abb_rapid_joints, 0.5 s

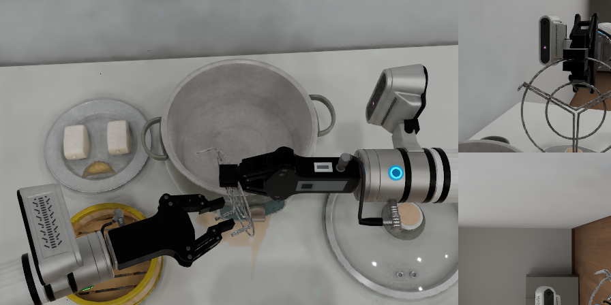R joints 21 88 57 77 153 -57 -200, 314 14 324, 12 99 -1, -1 -1 -100, 4. L joints -7 -97 114 77 -129 -58 107, 308 26 217, 27 -94 -21, -96 -28 1, 23. Camera 112 37 796, 44 -5 -90, -12 -99 0
T_ROB_R: MoveAbsJ [21.2,88.4,56.6,77.1,152.7,-57.5,-200.2], vmax, fine, tool0;
T_ROB_R: g_MoveTo 3.5;
T_ROB_L: MoveAbsJ [-6.8,-97.3,114.1,77.4,-129.0,-57.6,106.9], vmax, fine, tool0;
T_ROB_L: g_MoveTo 23.5;

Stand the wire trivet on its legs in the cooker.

T_ROB_R: g_MoveTo 0.0;
T_ROB_L: MoveAbsJ [-6.2,-88.5,110.9,78.1,-129.5,-61.9,104.5], vmax, fine, tool0;
T_ROB_L: g_MoveTo 27.1;
